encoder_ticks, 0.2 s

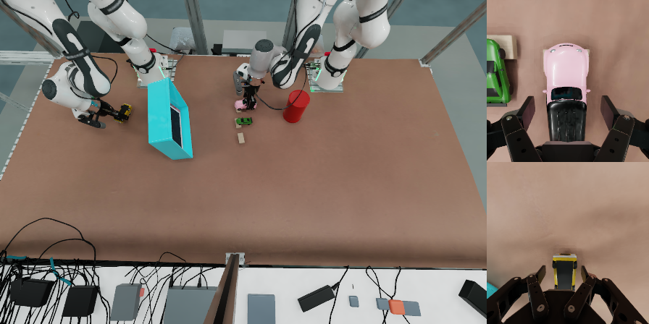R joints -22 3 0 -157 -1 144 -3, 283 -648 30, -27 10 -96, -34 -94 -1, 80. L joints -50 18 -15 -142 13 169 1, 190 41 40, 4 -19 -98, -98 -20 0, 80. Camera 840 28 931, -32 0 -95, -2 100 1
1794,2088,2044,260,2041,3681,2015,80,1481,2253,1877,432,2191,3973,2065,80

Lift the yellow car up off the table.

1793,2097,2043,263,2034,3684,2020,79,1481,2253,1877,432,2191,3973,2065,80
